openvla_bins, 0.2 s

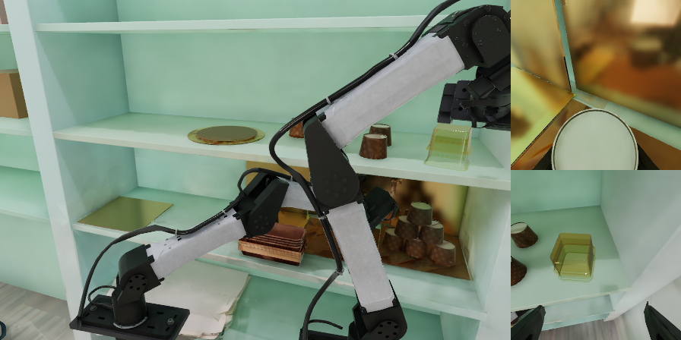R 392 -86 616, 44 18 88, 87 17 -47, 90. L 242 132 1077, -14 -4 99, 99 -2 14, 52. Camera 553, 0 -94 -34

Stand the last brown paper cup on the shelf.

128 128 128 128 128 128 252 128 128 128 128 127 129 142
